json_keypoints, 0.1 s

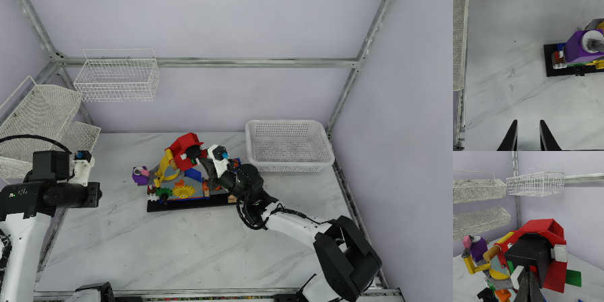R 362 19 278, 67 74 0, 74 -67 0, 0. L 249 324 267, 52 -1 -85, 0 -100 1, 21. Camera -120 -41 891, 65 -2 -76, -2 -100 1
{"right": {"points": [281.7, -70.2, 277.0, 354.7, 25.5, 277.5, 369.6, 12.1, 277.5]}, "left": {"points": [186.7, 324.5, 369.9, 249.0, 303.1, 267.4, 249.0, 344.5, 267.2]}}

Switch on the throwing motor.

{"right": {"points": [276.2, -65.6, 275.6, 350.0, 29.6, 275.7, 364.7, 16.1, 275.5]}, "left": {"points": [186.6, 324.4, 369.8, 248.9, 303.3, 267.3, 249.0, 344.2, 267.1]}}
